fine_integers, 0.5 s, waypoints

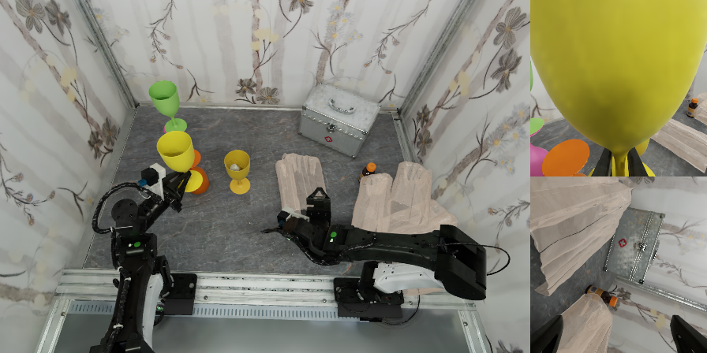R 221 -156 150, 92 -15 -35, 37 12 92, 89. L 241 226 260, 81 -58 8, -59 -81 4, 15. Camera -190 9 951, 53 0 -85, 2 -100 1
22122,-15574,15015,14162,14345,8052,8901,24146,22643,25993,17808,-5339,18987,1514

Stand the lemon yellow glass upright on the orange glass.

22122,-15573,15007,14160,14348,8047,8952,28924,23767,25949,17468,-5525,19389,0
